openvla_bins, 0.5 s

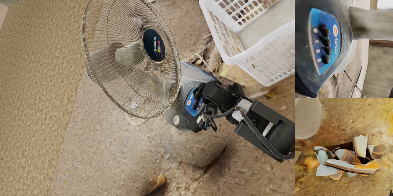R 669 -27 450, 82 -17 55, 57 33 -75, 92. L 217 -3 1208, -33 -10 94, -85 -41 -34, 91. Camera 1067, -69 -31 -66

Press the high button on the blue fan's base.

done
